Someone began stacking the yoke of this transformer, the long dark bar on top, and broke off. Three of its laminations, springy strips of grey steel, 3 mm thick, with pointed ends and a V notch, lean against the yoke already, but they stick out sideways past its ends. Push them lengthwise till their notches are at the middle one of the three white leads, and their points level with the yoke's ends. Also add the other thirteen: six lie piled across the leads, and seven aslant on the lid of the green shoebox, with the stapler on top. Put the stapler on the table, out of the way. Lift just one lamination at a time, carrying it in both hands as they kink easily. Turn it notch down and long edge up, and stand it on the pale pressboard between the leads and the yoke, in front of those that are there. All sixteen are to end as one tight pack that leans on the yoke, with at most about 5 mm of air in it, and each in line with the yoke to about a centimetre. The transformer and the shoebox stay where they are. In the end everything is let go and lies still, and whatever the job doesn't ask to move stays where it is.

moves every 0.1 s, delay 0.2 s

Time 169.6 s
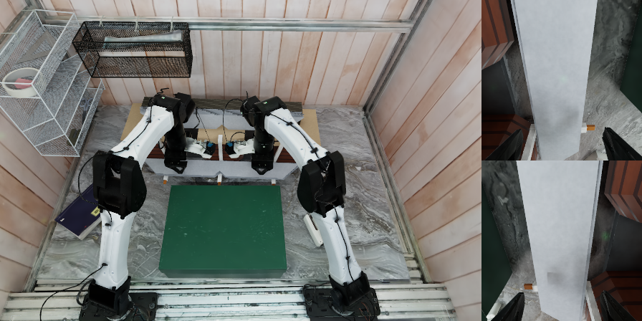C556 R518706384496600502502498600074 L453704384493600496496496400074

hold
R499504501 L498505502501501500500
R497509500501501500500 L497510503
R496513500502502500500 L497514504501502500500
R496515499502503501500 L496516503502503500500
R496510501503503501500 L497513503502503500500
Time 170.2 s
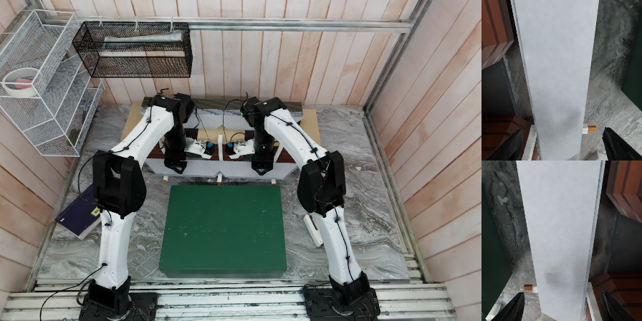C556 R518708383497600501502499600074 L452706384493600496495496400074

R494503503504502502500 L498511503
R494498505505502502500 L500504505503501499500
R495497503505501502500 L500504503
R496497501504501502500 L499504501
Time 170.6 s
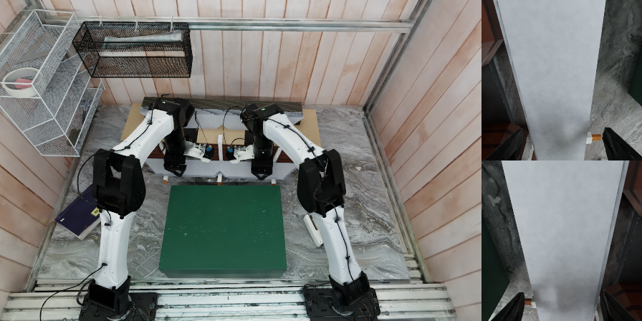C556 R518713383497600500504500600074 L452710385493600497494496400074

R496496501503501502500 L499503500
R495492502504501502500 L499501500
R496492502504501502500 L499501500
R496493502504501502500 L499502499
